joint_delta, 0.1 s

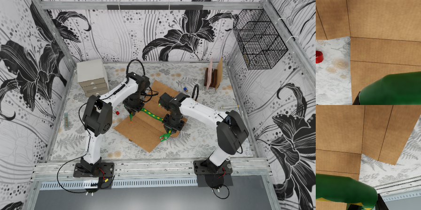R joints 43 96 70 -69 -15 71, 171 -86 92, -22 15 -96, -48 -88 -2, 19. L joints -33 120 103 -87 0 -2, 285 119 93, -20 17 -96, -52 -85 -4, 19. Camera -151 1 936, 50 -3 -87, -3 -100 2

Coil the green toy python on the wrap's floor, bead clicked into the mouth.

R459536511539477576481 L530529498521615330481
